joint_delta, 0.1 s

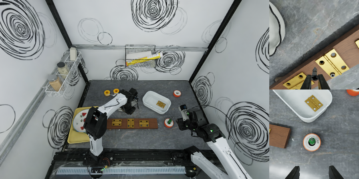R joints 18 42 50 -61 3 4, 199 -249 195, 59 13 -80, 22 -97 0, 45. L joints -34 107 88 -68 1 5, 300 105 107, 4 -4 -100, -61 -79 0, 12. Camera -122 74 900, 64 -2 -77, 0 -100 2

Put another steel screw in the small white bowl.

R500500500500500500501 L540572570460494556499
